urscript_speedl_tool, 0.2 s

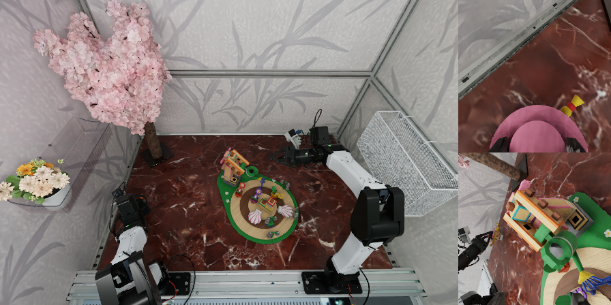R 191 673 533, -85 47 25, 53 79 31, 49. L -388 816 394, -42 63 66, 75 -17 64, 42. Camera 882, 0 77 64, 100 0 0

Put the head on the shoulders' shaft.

speedl(in_tool([0.000, 0.000, 0.000, 0.00, 0.00, 0.00]), a=5) # right
rq_move(118) # right
speedl(in_tool([0.009, 0.005, -0.006, 0.00, 0.00, 0.00]), a=5) # left
rq_move(255) # left
